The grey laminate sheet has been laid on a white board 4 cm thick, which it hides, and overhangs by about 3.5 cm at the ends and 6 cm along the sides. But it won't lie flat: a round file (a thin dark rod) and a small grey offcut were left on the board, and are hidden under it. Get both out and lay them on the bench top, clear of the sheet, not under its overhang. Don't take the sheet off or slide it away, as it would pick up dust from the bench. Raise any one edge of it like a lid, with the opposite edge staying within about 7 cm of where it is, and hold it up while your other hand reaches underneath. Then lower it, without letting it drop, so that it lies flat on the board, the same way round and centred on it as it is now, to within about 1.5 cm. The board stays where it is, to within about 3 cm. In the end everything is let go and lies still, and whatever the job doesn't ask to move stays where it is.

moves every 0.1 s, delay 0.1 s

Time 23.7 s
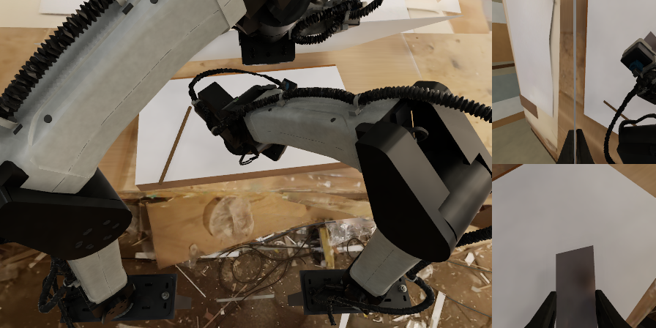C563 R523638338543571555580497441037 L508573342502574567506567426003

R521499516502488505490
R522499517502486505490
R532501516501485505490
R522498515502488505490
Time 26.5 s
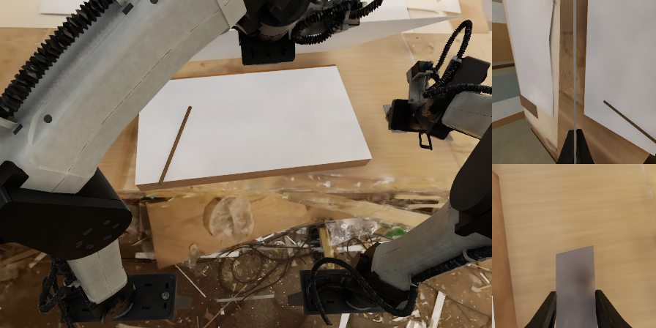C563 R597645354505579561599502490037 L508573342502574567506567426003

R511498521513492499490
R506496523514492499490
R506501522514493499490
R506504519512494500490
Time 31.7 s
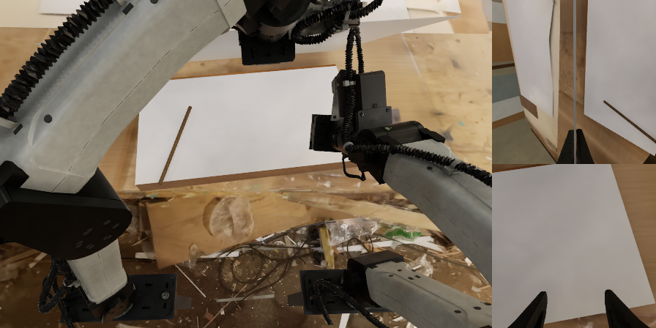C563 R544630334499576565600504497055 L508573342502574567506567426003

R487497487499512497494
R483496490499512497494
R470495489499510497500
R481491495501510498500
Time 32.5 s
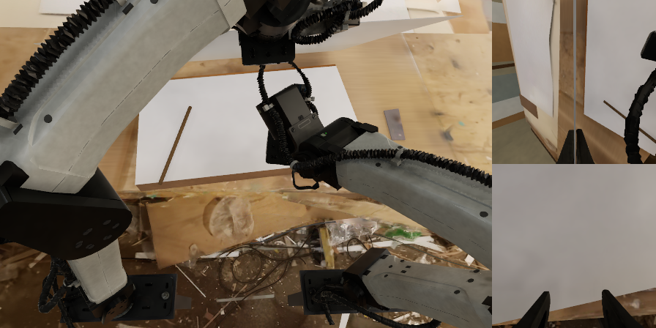C563 R523633328502580560600504492050 L508573342502574567506567426003

R482489501503510497500
R480490501503510497500
R469491502502509496500
R478491501502507496500
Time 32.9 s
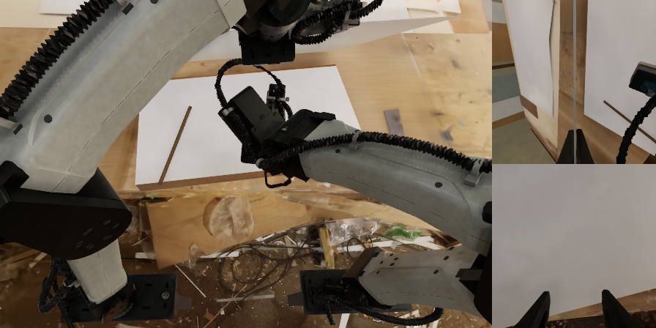C563 R514633328503580559599504488050 L508573342502574567506567426003

R481491503503508496494
R480491503503508496494
R468493504503507495500
R479492503503506495500
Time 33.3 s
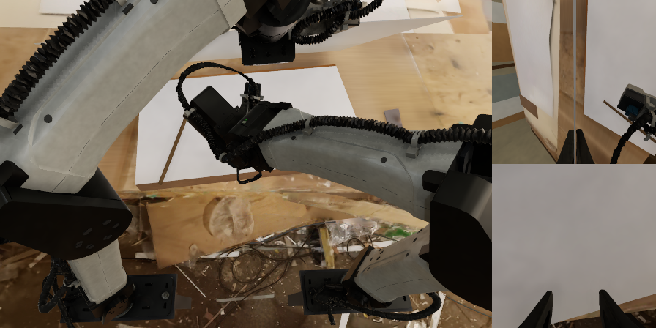C563 R501634329504581558599505486044 L508573342502574567506567426003

R481492503503506495500
R480492505503507495500
R469493506503506495500
R479493503503505495500
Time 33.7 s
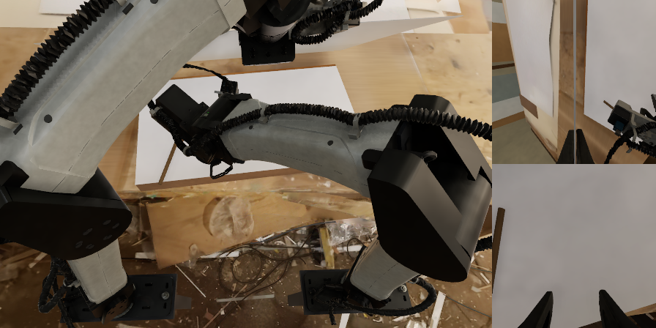C563 R492635331505582557598505483044 L508573342502574567506567426003

R481493502502505494500
R480493503502505493500
R470494506502505493500
R482495501503504493500
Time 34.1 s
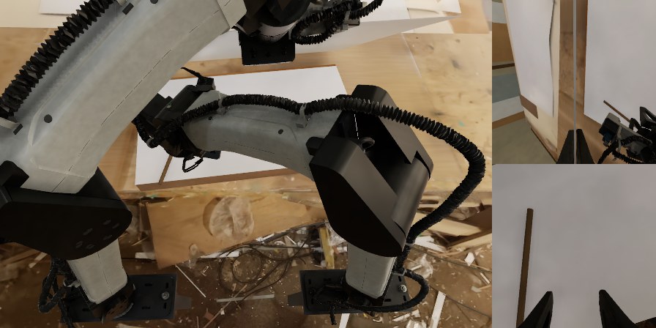C563 R478635334505582557598507481044 L508573342502574567506567426003

R486497500502504492495
R488497500502504492495
R481496504503504493500
R485497501503504493500
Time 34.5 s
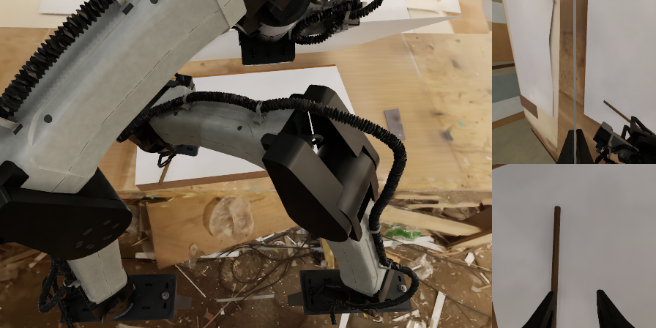C563 R467636336505583556598508480040 L508573342502574567506567426003

R494496498503503492500
R501499498503503491500
R504501499503503491500
R504503500503503492500
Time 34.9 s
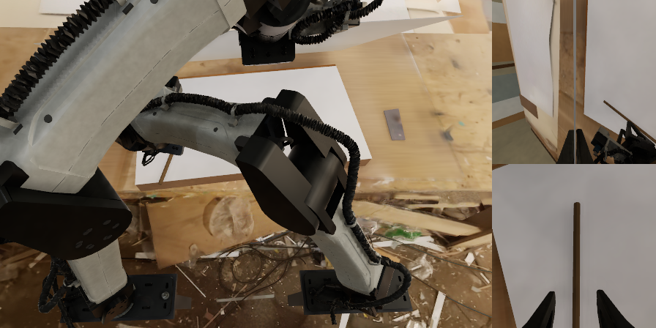C563 R462638337505583555597508479040 L508573342502574567506567426003

R504502499504502492500
R504500499504502493500
R502499500504502493500
R501499501504502494500
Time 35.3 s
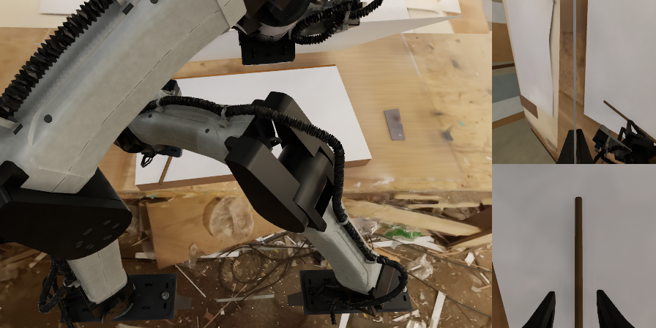C563 R461641337507584555597506478040 L508573342502574567506567426003

R502499500504502494500
R505497499504502493500
R505495499504502494500
R506493498505502494500
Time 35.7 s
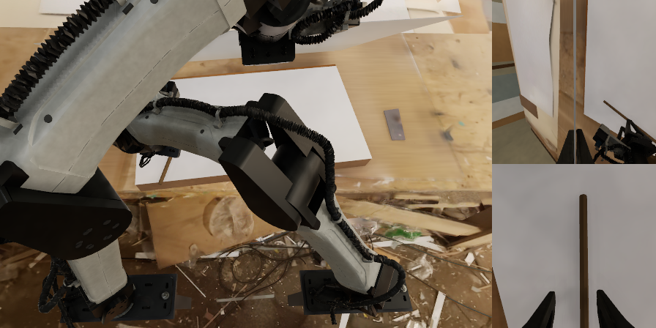C563 R460643338507584554597506478040 L508573342502574567506567426003

R507493498504501494500
R507493498504501494500
R507493498504501494500
R507493498504501494500
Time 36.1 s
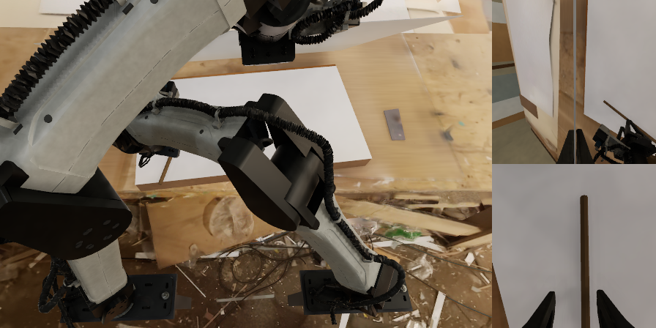C563 R460642338508583555597506478040 L508573342502574567506567426003

R506494499503501495500
R505496500502501497500
R504499501
R502501500
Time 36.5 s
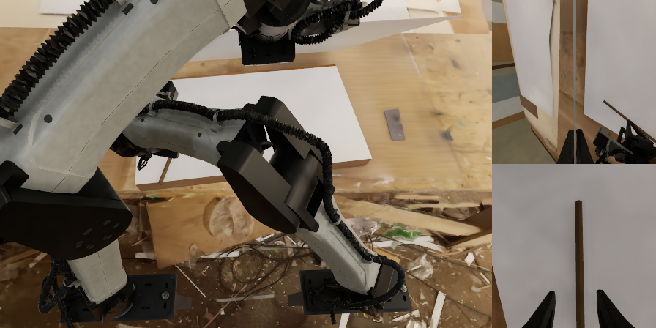C563 R461641337511581558597502477040 L508573342502574567506567426003

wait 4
R501507504
R502512507
R503516509
R503519509
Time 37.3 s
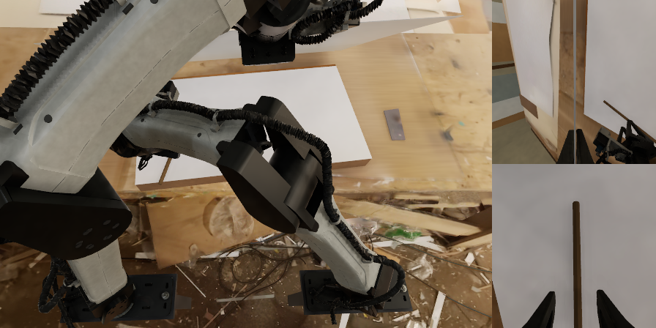C563 R461641337512581558597502477040 L508573342502574567506567426003

R504519509
R504517510
R503515509
R503514508500498500500
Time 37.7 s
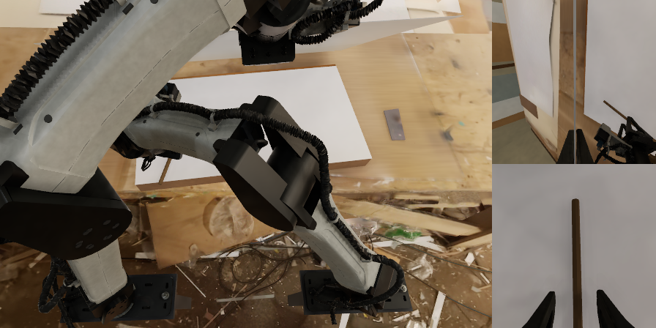C563 R462644339513581558597501476040 L508573342502574567506567426003

R503513507
R503512507
R502509507
R502509506
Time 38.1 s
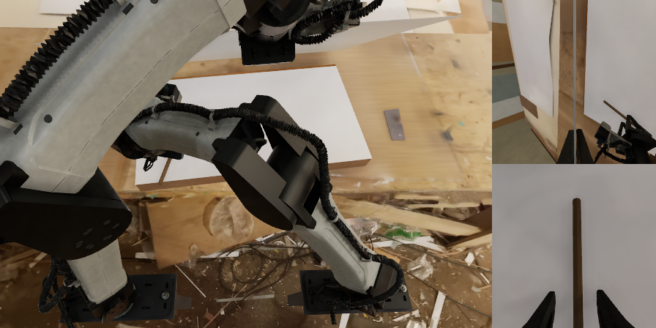C563 R462646339512581558597501477040 L508573342502574567506567426003

R503509505499499500460
R503509505499499500460
R503508504499499500483
R502507503499500500492
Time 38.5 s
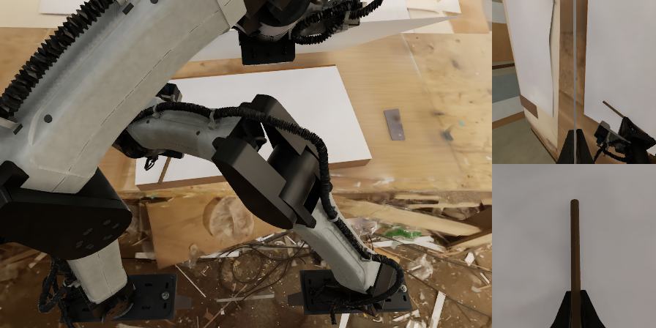C563 R462646340512580558598501478009 L508573342502574567506567426003

R503507502499500500492
R503507501498500500492
R503499499
R502491497
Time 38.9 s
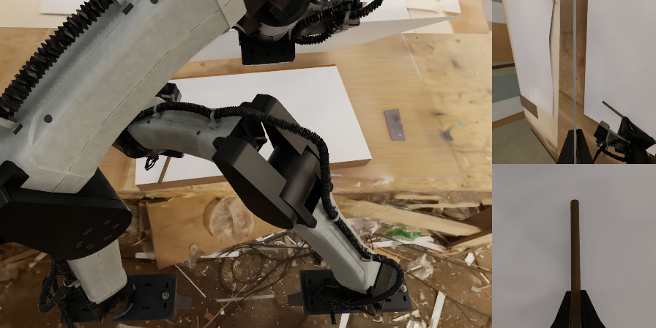C563 R462646340511580559598502479009 L508573342502574567506567426003

R502479495
R501467492
R500467493
R498469494
R497474495
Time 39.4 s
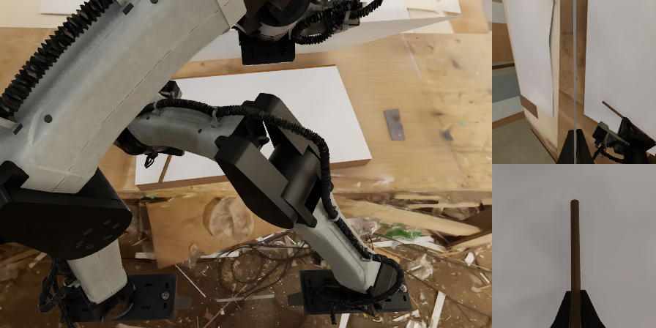C563 R463644340513581557598500479009 L508573342502574567506567426003

R497476495
R495475496501501503492
R495475497502501504492
R494477497502501504492
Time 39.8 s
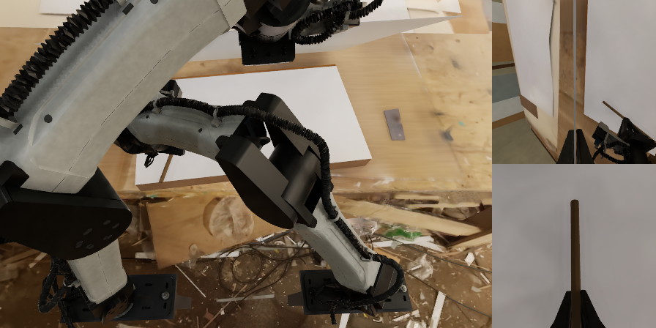C563 R463643340514581556598498479009 L508573342502574567506567426003

R497483497501500503492
R498485498
R497487499502500503492
R497488500502500503492
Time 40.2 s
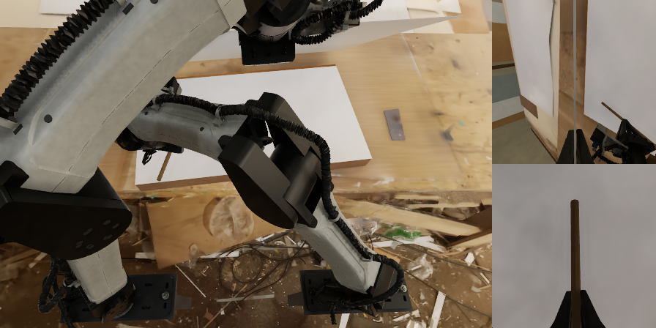C563 R463641339514582556598499478009 L508573342502574567506567426003

R497491500
R497495500
R498500500
R498501500
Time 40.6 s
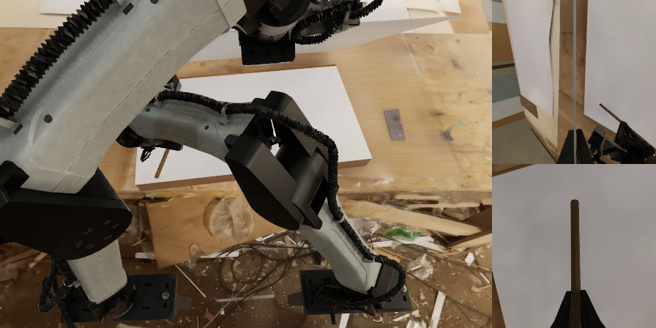C563 R463638340512581557597502477009 L508573342502574567506567426003

R498502499
R499502500
hold
hold
hold
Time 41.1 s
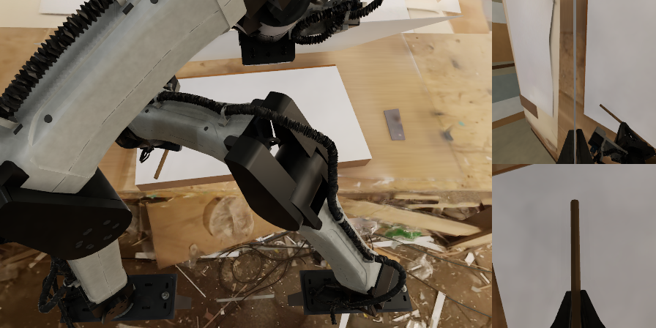C563 R462638339512581557598502478009 L508573342502574567506567426003

hold
R501502500
R501502500
R514502499
R527502497
R540501495
R543497497501498501492
R538496503501499502492
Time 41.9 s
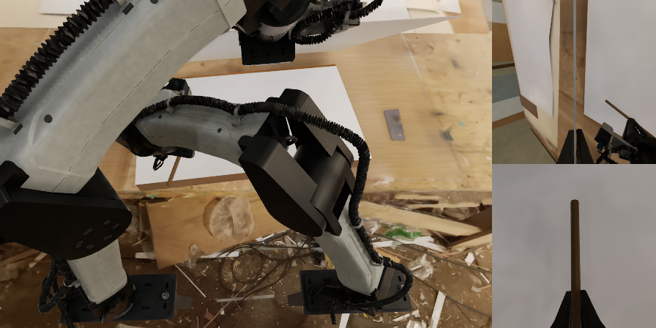C563 R471639335514581556598499478009 L508573342502574567506567426003

R537498504501498503492
R536502502501498502492
R541505498500497501492
R528503500500497502492
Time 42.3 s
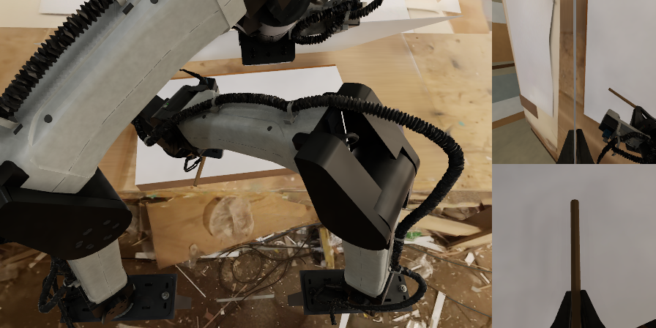C563 R485637334513581557598499478009 L508573342502574567506567426003

R527502502500497503492
R529503501500496503492
R539506498499496501492
R529505500499497501492
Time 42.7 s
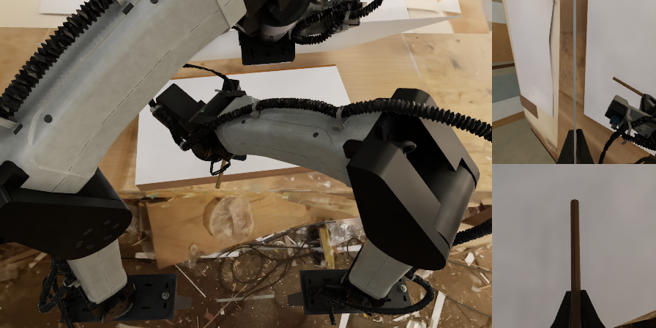C563 R496637333512581558598500480009 L508573342502574567506567426003

R527504501500497502492
R529505501500496502492
R540506499499496501492
R530504501499496501492
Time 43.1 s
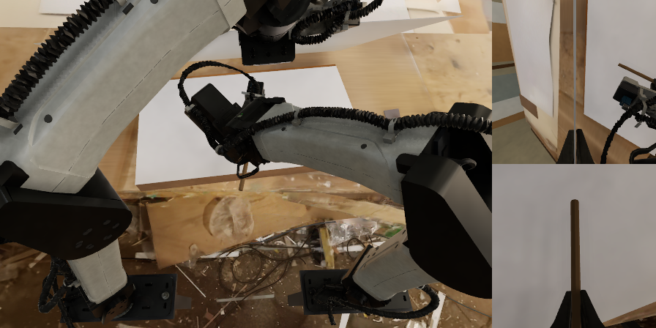C563 R508637332512581558598500480009 L508573342502574567506567426003

R527504502500495502492
R528506503500494502492
R538507502499495502492
R527505503499495501492
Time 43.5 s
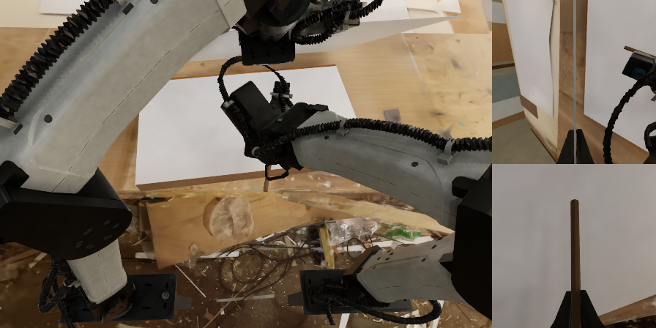C563 R518636332511581558598500481009 L508573342502574567506567426003

R524504504500494502492
R526505505500493502492
R536507505500494502492
R526505505500494502492
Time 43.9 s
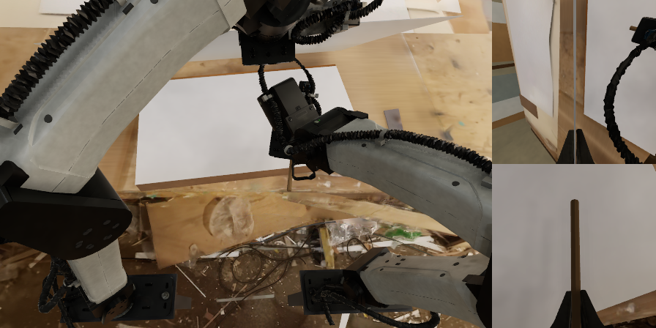C563 R532636332511581557598500481009 L508573342502574567506567426003

R522504507500492502492
R524504509500491503492
R533505510501492503492
R523504509501493502492
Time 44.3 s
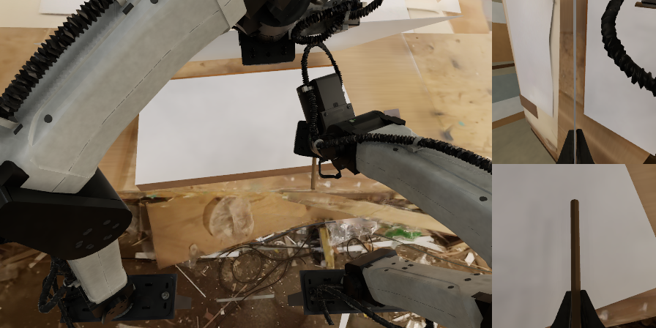C563 R544636333511582556598500482009 L508573342502574567506567426003

R519504511502491502492
R522503514502490503492
R532503516502491503492
R523503513503492503492
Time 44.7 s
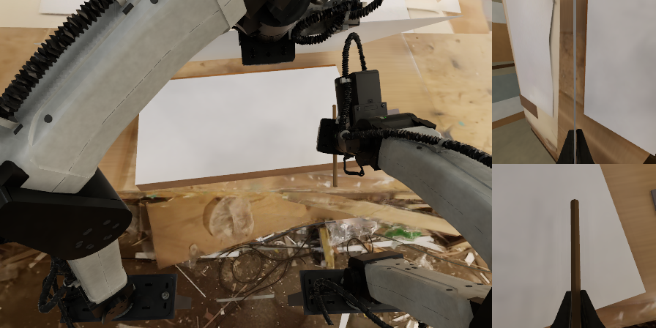C563 R555637334510583555599499483009 L508573342502574567506567426003

R519503516503490503492
R521503519503490503492
R530504523503491503492
R522501523504492503492
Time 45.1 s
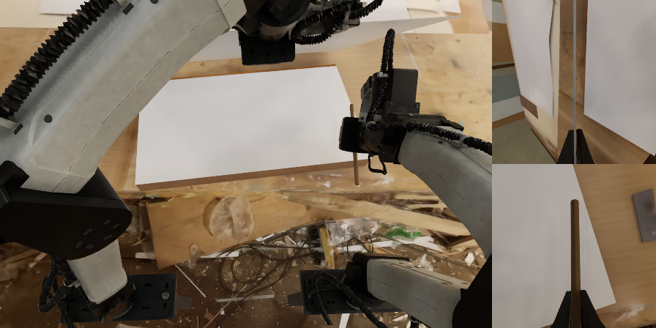C563 R564637335509583555599499485009 L508573342502574567506567426003

R520495529506490503492
R523491534507490503492
R533492537507491503492
R525494531507492502492
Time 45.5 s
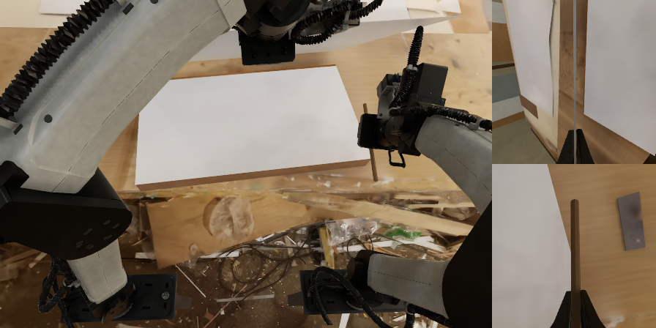C563 R576639338508585552599500486009 L508573342502574567506567426003

R523496530507491502492
R524497531506491502492
R534497535506492503492
R526497530506493503492
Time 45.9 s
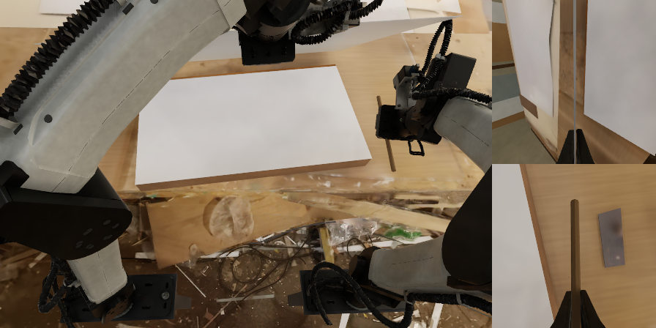C563 R584638343507584553599500488009 L508573342502574567506567426003

R525497528506492503492
R525499528505492503492
R533501530504493503492
R524503523503493504492
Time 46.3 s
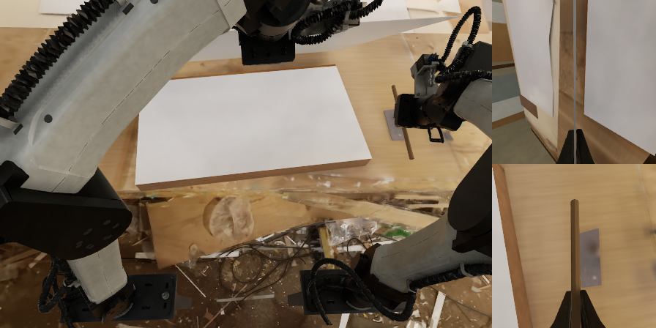C563 R595637350506583555599499490009 L508573342502574567506567426003

R523505521503493504492
R524507522502493505492
R532508526502493505492
R524508520503494505492
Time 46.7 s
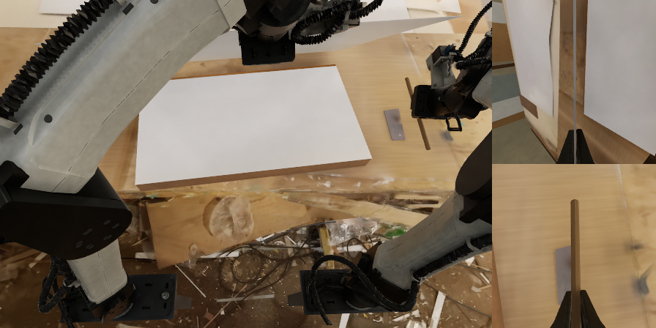C563 R607637357506583556600498491009 L508573342502574567506567426003

R521516517502494505492
R518525517502494505492
R521530520502494505492
R515525515503495505492
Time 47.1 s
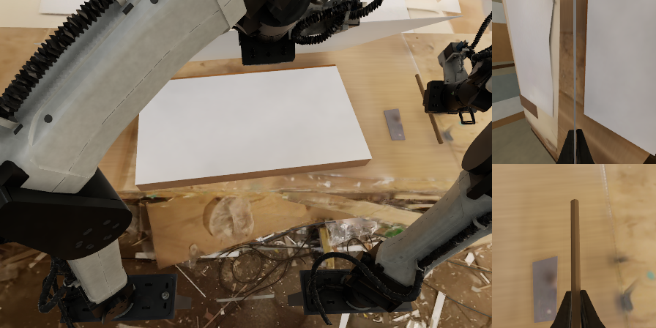C563 R616640361505583555600499492009 L508573342502574567506567426003

R510522513504495504492
R506519514506495503492
R506521515507495503492
R506522515507496503492
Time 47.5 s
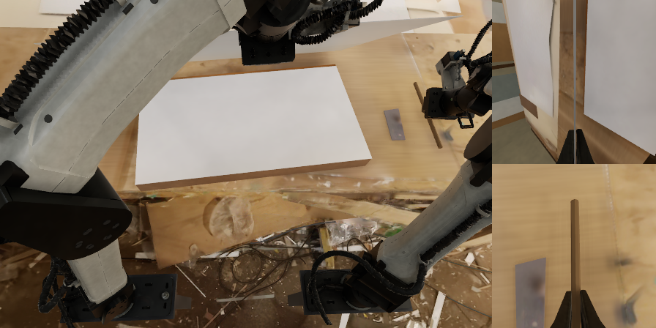C563 R618646362504585553600500493009 L508573342502574567506567426003

R505518513507496503492
R504517512506496503492
R502517510506496503492
R501519509505496503492
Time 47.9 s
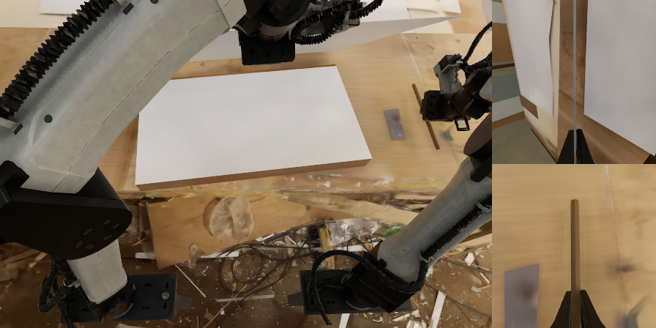C563 R620649363504584554600500493009 L508573342502574567506567426003

R501520508505496503492
R500521507505496504492
R499521506505497504492
R498520505504497504492
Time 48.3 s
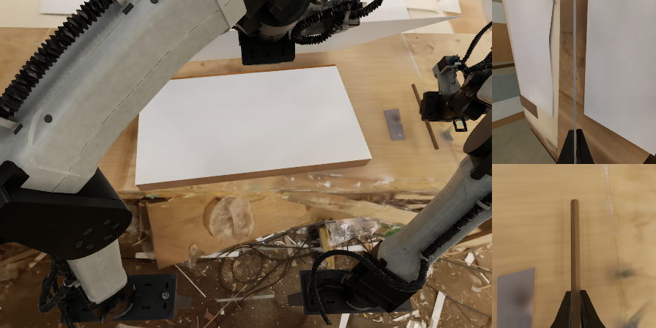C563 R621651364504584555600499494009 L508573342502574567506567426003

R498518504504497504492
R497518503503497505492
R497518503503497505492
R497518502503497505525
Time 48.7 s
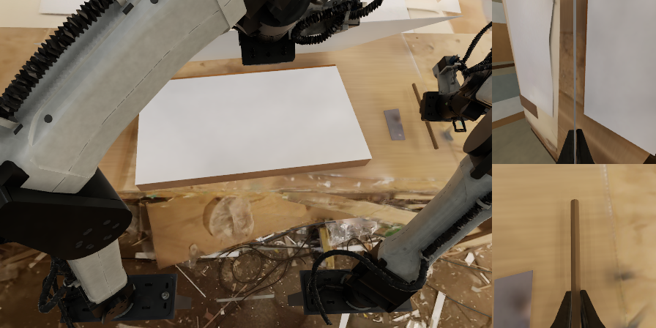C563 R621651365505583556600499494009 L508573342502574567506567426003

R496515501503497504525
R497508501502497503518
R497505501501498502500
R497504500
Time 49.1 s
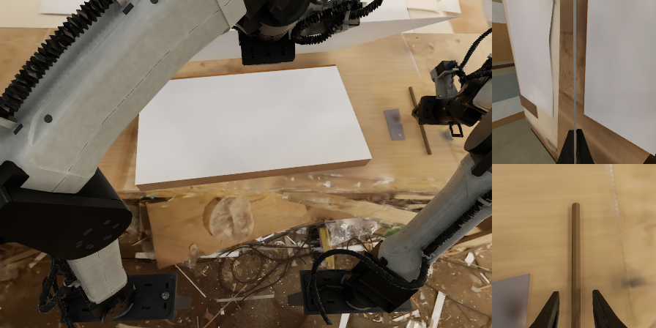C563 R621655366502581558600501495032 L508573342502574567506567426003

R498503499
R499502498
R499502498
R500501498
R500502498
R500502498
R500501498
R500501498
R500501498
R499501498
R500501498
R500501498
R500501498
R500501498
R500492495 L500505495502500500498
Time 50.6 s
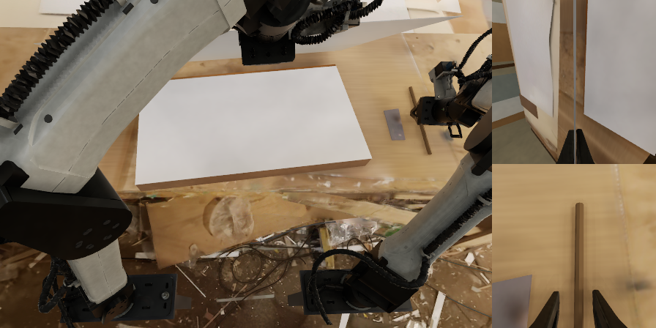C563 R620655366500581558600503497032 L508573342502574567506567426003

R501483492 L501509491504500500498
R502470489 L501513485507499500498
R503457488 L501505481511499498498
R503445489503500498500 L502507478513500498498
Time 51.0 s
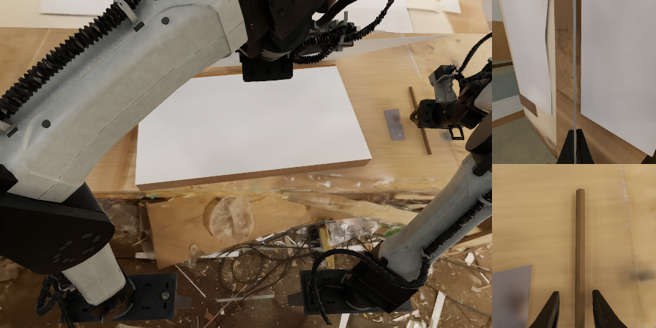C563 R620656363498583556600505496032 L508580341499574567505567426003

R504437491505499497500 L502510479513500498498
R503440494505499497500 L502513480514499498498
R503445497505498497500 L503514480515499498498
R501456501505498498500 L503517481515499498498
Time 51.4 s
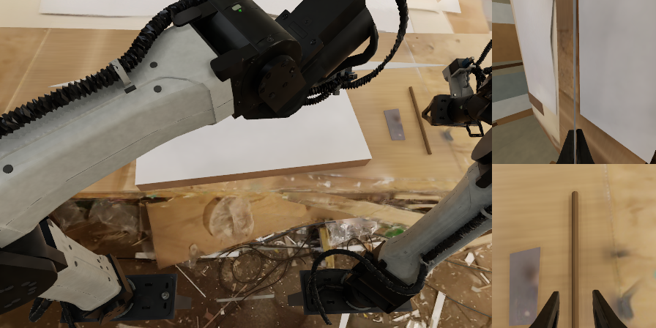C563 R621646358499584554600505495032 L509587332499567575503575433003

R500465503505498498500 L502518481515499498498
R500470505505499498500 L502519482515498498498
R501470506506499497500 L501520483516498498498
R502469507507499497500 L501521483516498499498
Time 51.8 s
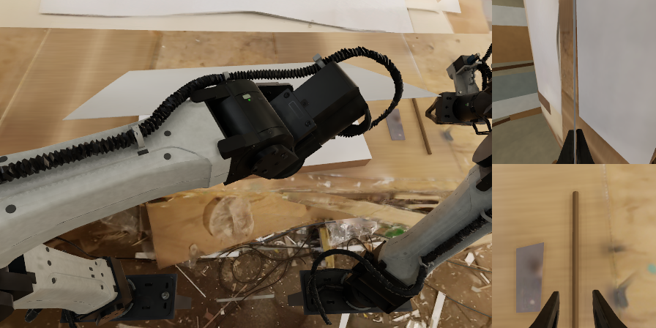C563 R620643356498585553600506495032 L510597326500557582501582443003

R502469508507499497500 L499522484516498499498
R502471508507499497500 L499522484516498499498
R502480506505499498500 L498523485516498500498
R500492503 L498524486515498500498
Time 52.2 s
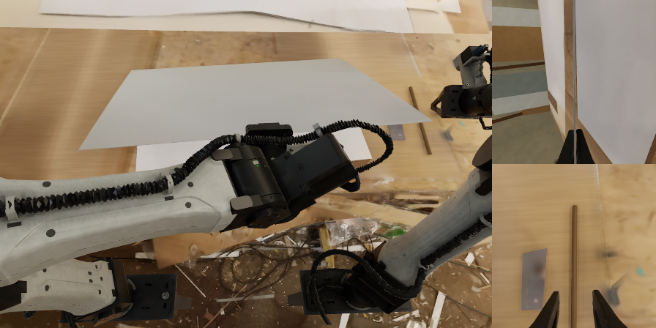C563 R621637358500582557600503496032 L511608320500546589501589454003

L498524487515498500498
R500504499 L499516492512498500498
R500504499 L499516494512498501498
R500504500 L499515495511497502498
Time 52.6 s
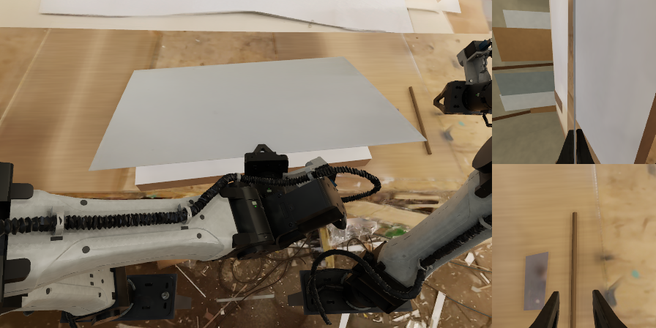C563 R621635358499581558600503497032 L511616317501537593502593463003

R501504500 L497516494512497503498
R500504500 L497512496510497503498
R500504500 L495510497509497503498
R500504500 L495508497508497502498
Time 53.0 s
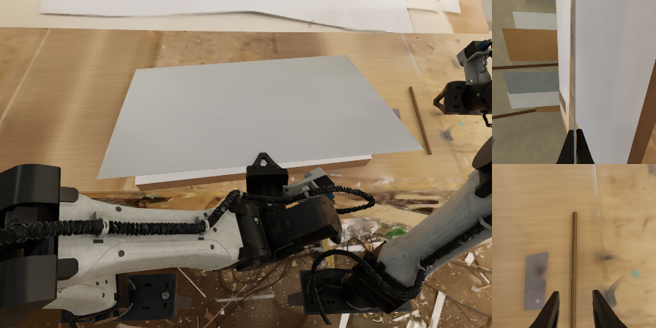C563 R621635358499581558600503497032 L512621315501531595501595469003

R500504500 L495508497508497503498
R500504500 L495509496508497503498
R500503500 L495508497508497503498
R500503500 L494508496507497503498
